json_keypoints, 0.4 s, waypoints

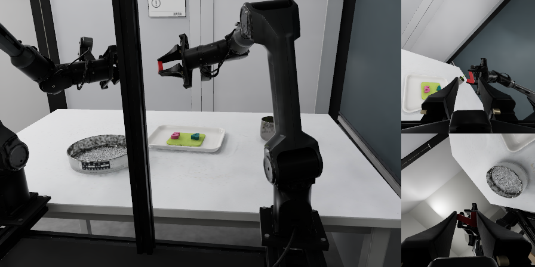R 357 29 275, 8 96 -28, -63 -17 -76, 36. L 321 109 288, 70 -71 5, -52 -47 72, 43. Camera -580 -208 442, 92 13 -36, 13 -99 -1
{"right": {"points": [347.3, -86.0, 308.4, 374.8, 33.5, 296.6, 339.5, 24.2, 253.8]}, "left": {"points": [236.6, 194.7, 282.7, 304.5, 94.7, 311.1, 337.4, 124.2, 265.6]}}

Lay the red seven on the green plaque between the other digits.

{"right": {"points": [381.0, -83.6, 273.0, 385.9, 27.7, 227.5, 382.8, 18.9, 209.8]}, "left": {"points": [220.6, 222.6, 256.0, 314.5, 141.6, 247.3, 329.8, 189.5, 206.7]}}
